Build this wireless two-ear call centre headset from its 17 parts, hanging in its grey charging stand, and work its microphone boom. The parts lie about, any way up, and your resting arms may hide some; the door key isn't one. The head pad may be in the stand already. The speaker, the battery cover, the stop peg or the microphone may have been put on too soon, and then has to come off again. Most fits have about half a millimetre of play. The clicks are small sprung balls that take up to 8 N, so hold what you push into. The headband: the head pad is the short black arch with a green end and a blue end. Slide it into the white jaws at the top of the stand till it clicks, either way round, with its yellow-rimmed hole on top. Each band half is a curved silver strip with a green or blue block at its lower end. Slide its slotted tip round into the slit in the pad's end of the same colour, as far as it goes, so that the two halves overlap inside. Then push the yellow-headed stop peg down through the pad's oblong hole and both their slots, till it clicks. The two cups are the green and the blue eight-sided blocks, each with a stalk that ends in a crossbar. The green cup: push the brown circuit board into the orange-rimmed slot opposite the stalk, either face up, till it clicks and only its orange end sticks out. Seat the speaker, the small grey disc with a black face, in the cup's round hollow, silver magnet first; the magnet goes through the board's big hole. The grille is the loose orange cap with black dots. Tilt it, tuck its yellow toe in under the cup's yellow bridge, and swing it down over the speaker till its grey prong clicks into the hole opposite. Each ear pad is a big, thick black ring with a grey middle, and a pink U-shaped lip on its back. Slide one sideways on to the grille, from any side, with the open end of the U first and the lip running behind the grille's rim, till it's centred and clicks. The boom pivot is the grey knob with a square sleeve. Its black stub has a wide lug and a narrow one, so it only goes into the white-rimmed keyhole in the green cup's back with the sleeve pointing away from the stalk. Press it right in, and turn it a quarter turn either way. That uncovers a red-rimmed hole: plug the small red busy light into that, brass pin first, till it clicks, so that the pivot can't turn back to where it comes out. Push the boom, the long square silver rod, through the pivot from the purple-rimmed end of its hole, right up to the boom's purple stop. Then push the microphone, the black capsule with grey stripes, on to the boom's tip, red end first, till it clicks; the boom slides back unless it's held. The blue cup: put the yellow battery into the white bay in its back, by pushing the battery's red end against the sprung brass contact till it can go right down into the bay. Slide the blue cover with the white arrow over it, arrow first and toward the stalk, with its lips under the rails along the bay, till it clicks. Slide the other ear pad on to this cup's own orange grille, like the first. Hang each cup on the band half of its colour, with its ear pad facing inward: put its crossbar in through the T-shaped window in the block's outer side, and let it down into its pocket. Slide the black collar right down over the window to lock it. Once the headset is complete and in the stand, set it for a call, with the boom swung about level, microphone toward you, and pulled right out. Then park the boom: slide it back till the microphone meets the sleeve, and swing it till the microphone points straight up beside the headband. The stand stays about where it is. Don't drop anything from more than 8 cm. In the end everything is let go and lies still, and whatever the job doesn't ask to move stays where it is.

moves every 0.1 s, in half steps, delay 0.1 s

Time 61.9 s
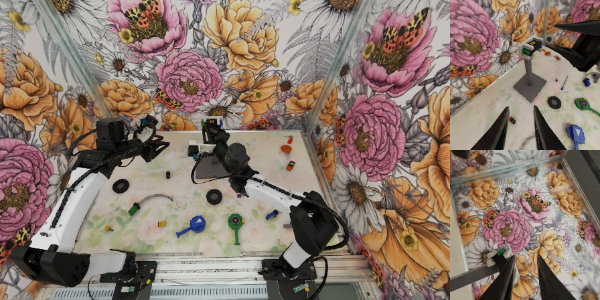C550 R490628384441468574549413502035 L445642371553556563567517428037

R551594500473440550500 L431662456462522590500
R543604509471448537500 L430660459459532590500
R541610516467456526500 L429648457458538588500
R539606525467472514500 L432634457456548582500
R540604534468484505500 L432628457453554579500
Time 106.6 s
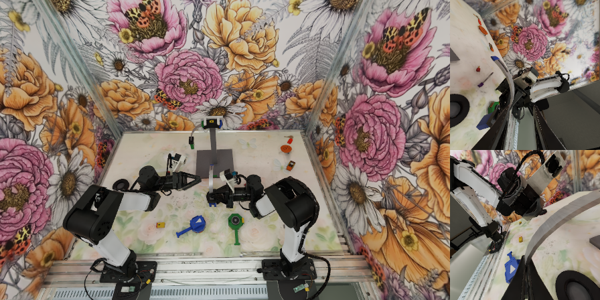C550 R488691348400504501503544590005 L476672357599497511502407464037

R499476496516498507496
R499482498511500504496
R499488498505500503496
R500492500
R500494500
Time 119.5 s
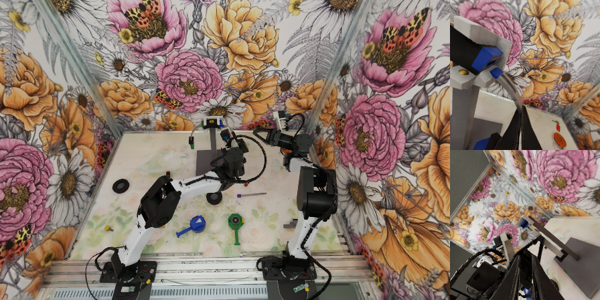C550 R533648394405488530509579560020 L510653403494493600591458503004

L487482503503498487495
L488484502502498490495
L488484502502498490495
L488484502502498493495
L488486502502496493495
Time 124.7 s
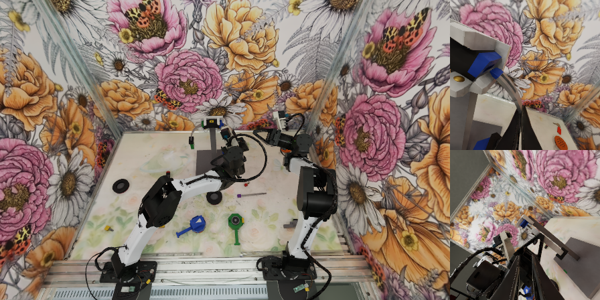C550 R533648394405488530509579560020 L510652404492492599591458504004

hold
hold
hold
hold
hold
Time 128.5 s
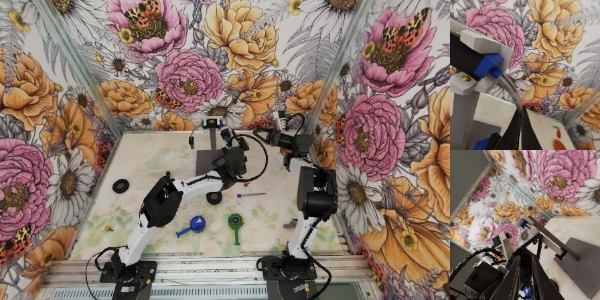C550 R533648394405488530509579560020 L510652404489491599590456506004

L489490496501502494495
L489490496
L489490496
L489488496
L489486496
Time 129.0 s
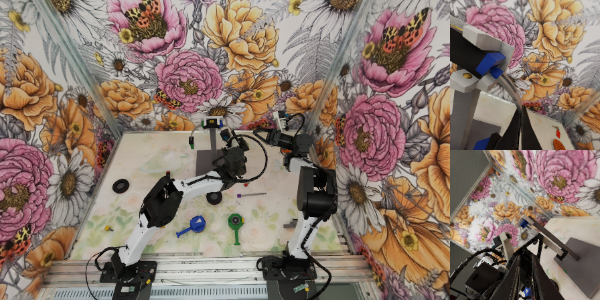C550 R533648394405488530509579560020 L510653404490491599589455505004

L489484496
L490484498
L492486499
L490486500
L491486502
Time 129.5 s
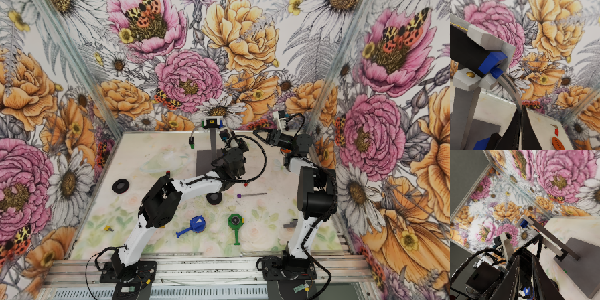C550 R533648394405488530509579560020 L510652403491492599589455504004

L493486501
L493486501
L493486501
L494488502
L494488502
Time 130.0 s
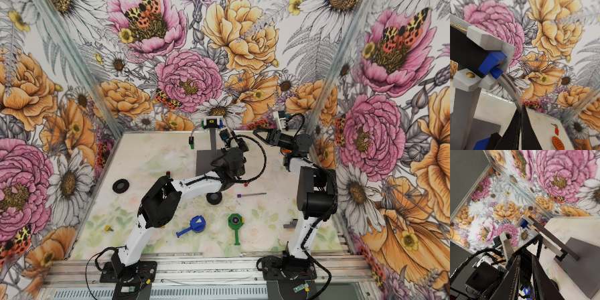C550 R533648394405488530509579560020 L510652403492492599589455504004

L494488502
L496488501
L496488501
L494488502
L496488501
L496488501
L496488501
L496490501
L496488501
L500492500
L504494499502502499495
L509498498500504500495
L512504498498504501495
L525518493496510508495
L538524490496514511495
L542528489496516511495
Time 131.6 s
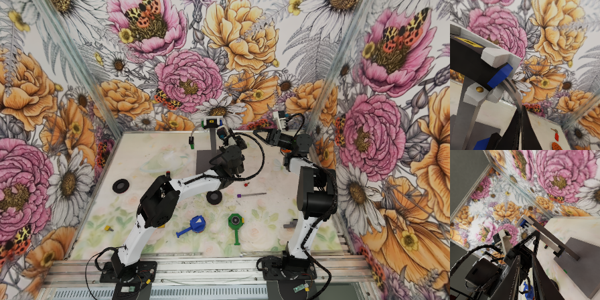C550 R533648394405488530509579560020 L508650404489491599588453506004

L547530488494516512495
L547528488494518512495
L547528488494518512495
L547528488494518512495
L547528488494518512495
L547528488494518512495
L544526488496516511495
L538526493496516511495
L536524494496514511495
L531522493498512510495
L522518495498508507495
L504518499
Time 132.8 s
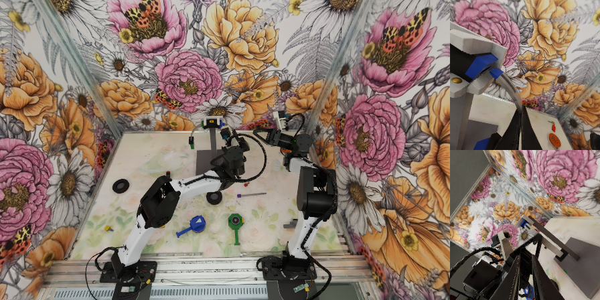C550 R533648394405488530509579560020 L514651402500492600590457496004

L485518507498490501495
L479518509497488500495
L478518510497488500495
L479518509497490500495
L482516509497492500495
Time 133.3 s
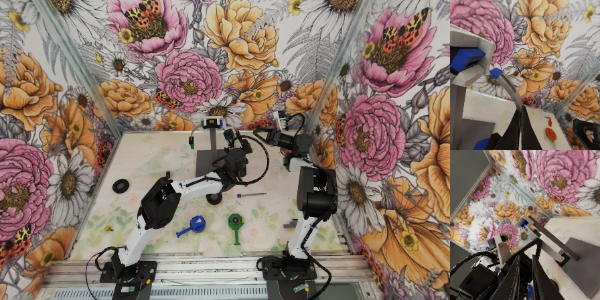C550 R533648394405488530509579560020 L515651401500492600590457497004

L489516506497494500495
L497516503
L503514500
L506514501
L504510499
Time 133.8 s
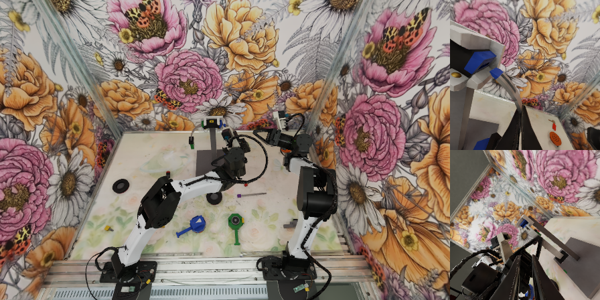C550 R533648394405488530509579560020 L513652402496493600590457500004

L504506499
L503502497
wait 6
L498498501501498502495
L495496504
L494494505503496500495
L491494508503494500495
L489494509503492500495
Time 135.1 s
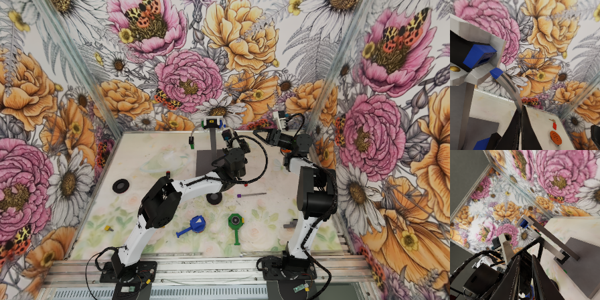C550 R533648394405488530509579560020 L513653402496493600590457500004

L489492509503492500495
L489488509504494499495
L489482509504494499495
L488478507506496498495
L486480509506496498495
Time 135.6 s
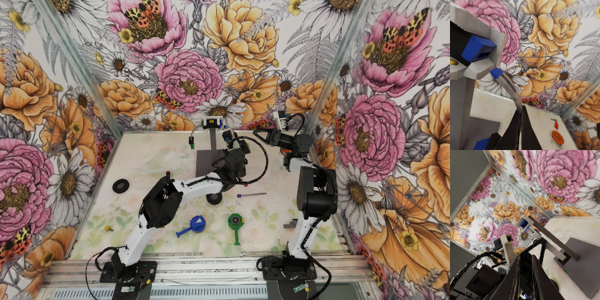C550 R533648394405488530509579560020 L513654403495493600591458501004

L486480509505496496495
L483482508503494497495
L485484507502494499495
L485484507503494497495
L487484506
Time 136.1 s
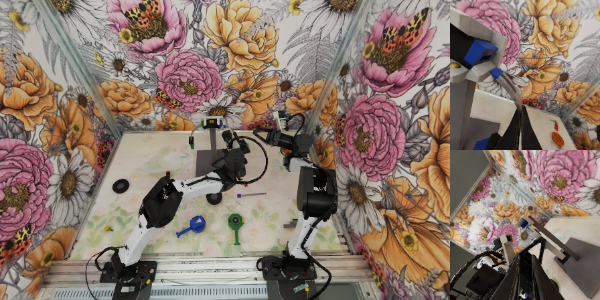C550 R533648394405488530509579560020 L513654403495492600591458501004

L487484506
L489484506
L493484503
L497486503
L500488500
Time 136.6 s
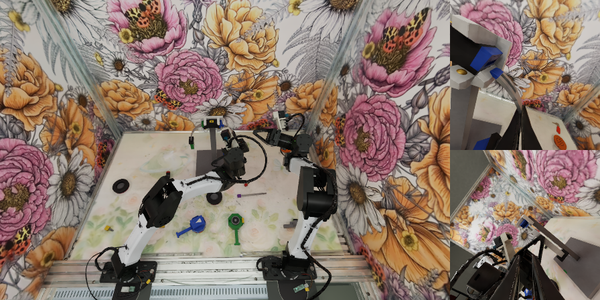C550 R533648394405488530509579560020 L511653404492492599590457503004

L500494500
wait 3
L498498501
L496496501502498499495
L494496499
L493494501
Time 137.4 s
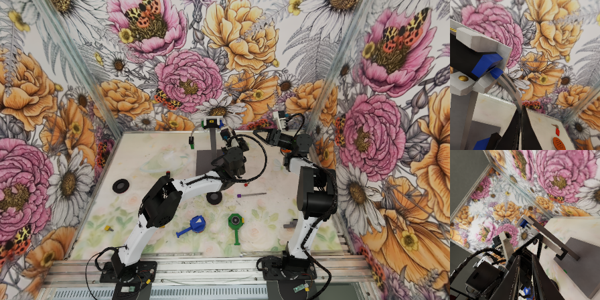C550 R533648394405488530509579560020 L511651404492491599590456503004

L493496501500498497495
L493498501
L493496501500496497495
L492496499
L493496501
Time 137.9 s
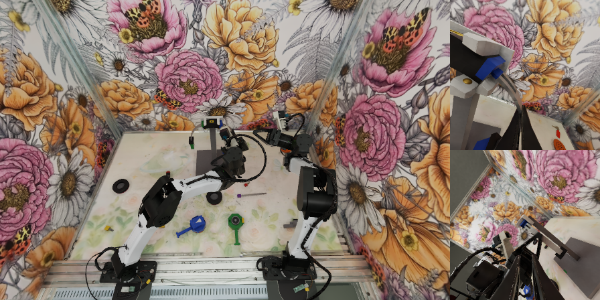C550 R533648394405488530509579560020 L510651404490490599590456505004

L494496499
L494496499
L496496498
L497496500
L497496500
L497496500
L497496500
L497496500
L499496498
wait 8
L494494499500498497496
L487492500501496494495
L483488501501496494495
L480486501501496492495
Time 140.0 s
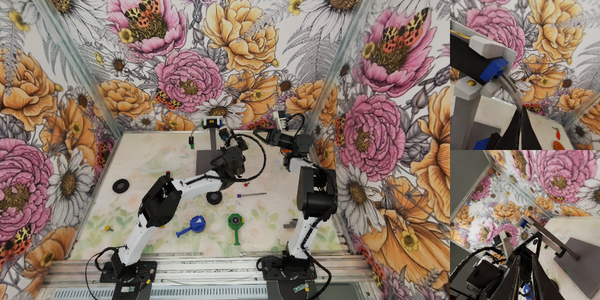C550 R533648394405488530509579560020 L509650404489490599588453505004

L476484502501494492495
L475486505501494492495
L475484505501492492495
L473480504502492490495
L468476505504492486495
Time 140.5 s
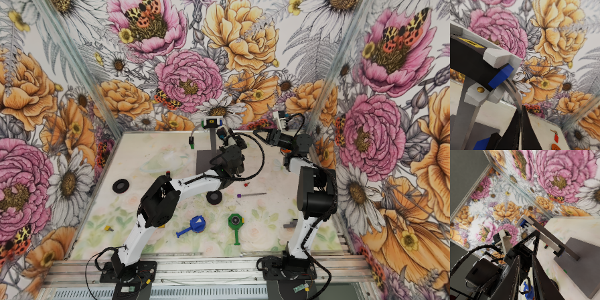C550 R533648394405488530509579560020 L508650404488491599587451506004

L464472503505490481495
L463470505504490479495
L463470505505490478495
L463470505504490479495
L463470505505490478495
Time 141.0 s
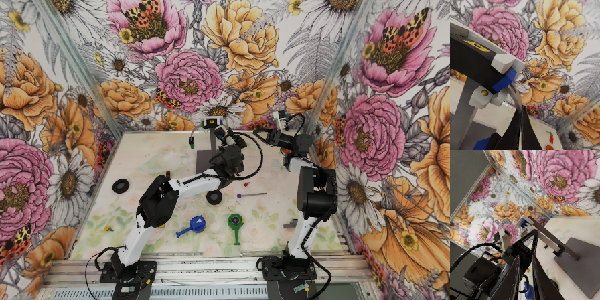C550 R533648394405488530509579560020 L506648404487491599583444505004

L463470505505492478495
L463470505505492478495
L463472505504492479495
L464472503504492479495
L461472503504492479495
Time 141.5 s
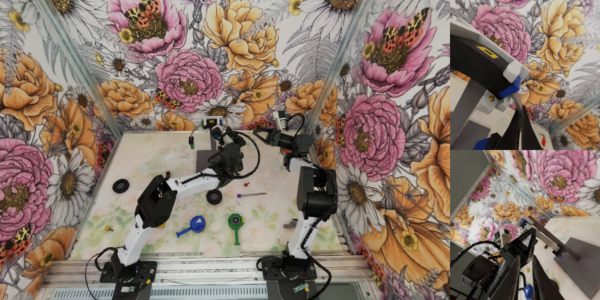C550 R533648394405488530509579560020 L505646404487491599577436505004

L461472503504492479495
L464476503503492485495
L468478505503490487495
L470480504502490490495
L470480504502490493495
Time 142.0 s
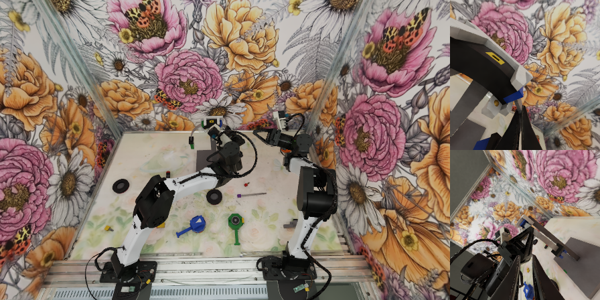C550 R533648394405488530509579560020 L504645404487492599573432504004

L470480504503490495495
L473482504502490496495
L473482504502490496495
L473482504502490496495
L473482504503490495495
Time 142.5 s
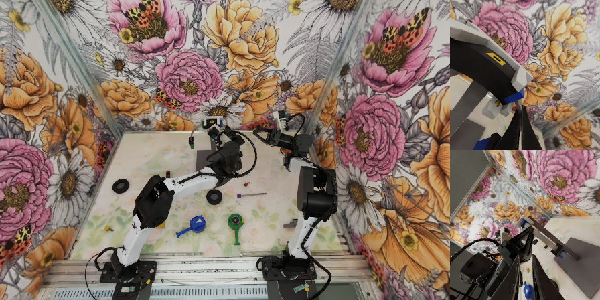C550 R533648394405488530509579560020 L504645404487493599573431505004

L474482503503492495495
L475484505503492495495
L475484505503492495495
L510516497498504504495
L546548491491516515495
L542544492492516512521
L538540493493514511521
L535534492493512511516
L538532493495512509500
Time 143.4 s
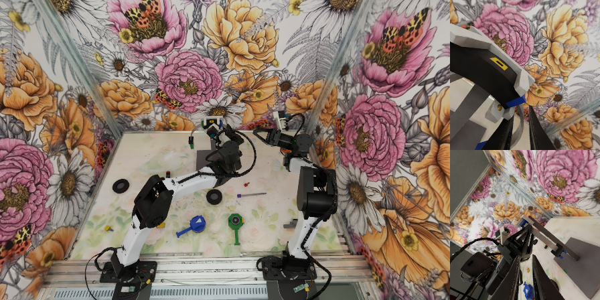C550 R533648394405488530509579560020 L503645404486493599572431506024

L543534493494512528500
L547534495495512548500
L553544496495512561500
L560552498496512565500
L564558497498514558500
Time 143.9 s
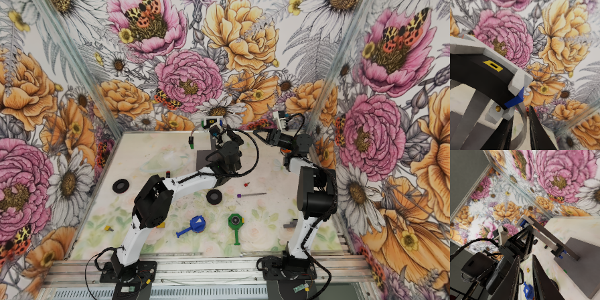C550 R533648394405488530509579560020 L503646404484493599584447509024

L568566499497516551500
L566566498497518538500
L566566498496518527500
L563562498496518521500
L558558499497518518500
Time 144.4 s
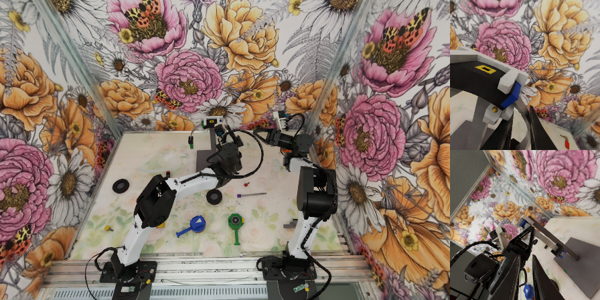C550 R533648394405488530509579560020 L503646404482490598590458512025

L558558499495518517500
L560558498495518517500
L561558499495520517500
L561558499495520517500
L561556499495520517500
L560558498495518517500
L558556499495518517500
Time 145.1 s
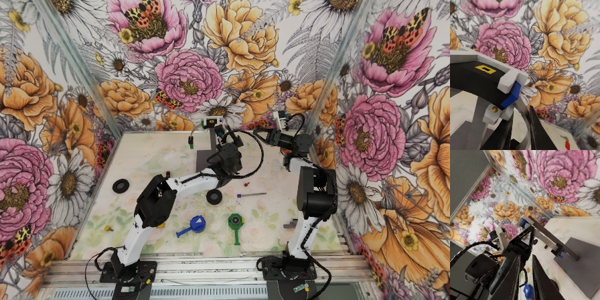C550 R533648394405488530509579560020 L503646404483489598590459511025

L556554499494518515500
L543544499494514512500
L529524495495510507500
L516506495497506503500
L506498498
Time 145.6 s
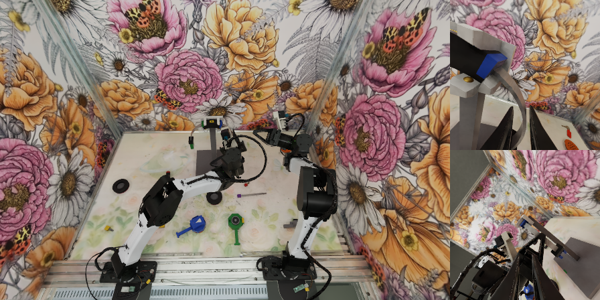C550 R533648394405488530509579560020 L509654405490491599594466506025

L497496500
L497492500
L497492500
L496490498
L494490499
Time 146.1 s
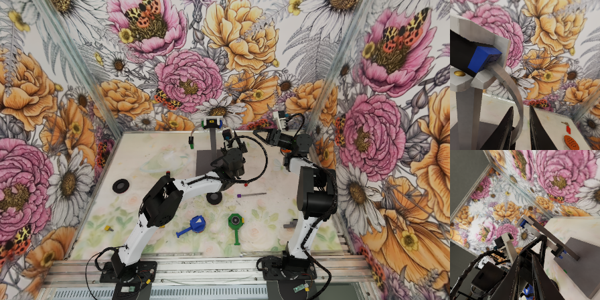C550 R533648394405488530509579560020 L510655405491492599594467506025

L496492498
L496492498
L496492498
L496492498
L496492498
L496492498
L496492498
L497492500
L497492500502500499474
L497492500502500499474
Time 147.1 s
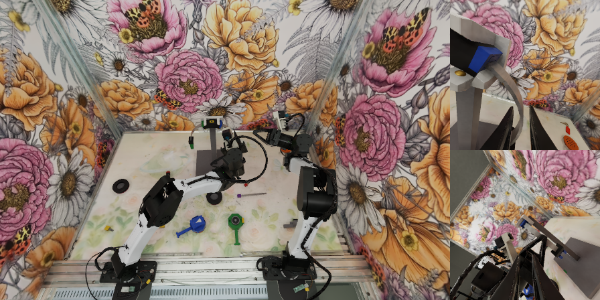C550 R533648394405488530509579560020 L510655405491492599594466506008

L499492498502500499491
L499494498502500499495
L497494500502500499495
L497496500502498499495
L499496498
L499496498
L497496500
L497496500
L497496500
L497496500
L497496500
L497498500
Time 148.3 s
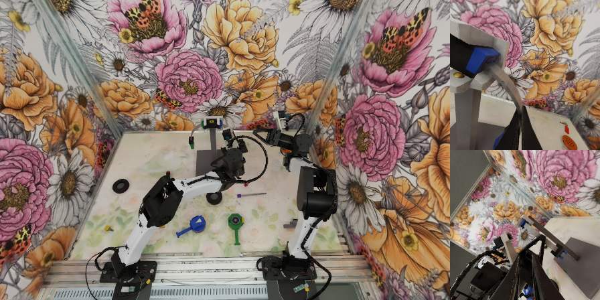C550 R533648394405488530509579560020 L510654404492491599594466505005

hold
L480484504502492493495
L461472506506486488495
L464472506506486488495
L468474505504488489495
